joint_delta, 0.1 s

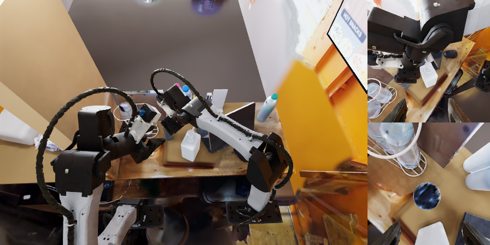R joints 43 104 92 -49 0 0, 330 76 178, 35 32 -88, 67 -74 0, 73. L joints -6 55 87 -78 37 32, 178 112 373, 50 -65 -57, -79 -61 0, 51. Camera -83 34 894, 49 0 -87, -3 -100 -2

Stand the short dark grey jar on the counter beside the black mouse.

R505500499508503503501 L500500500500500500501
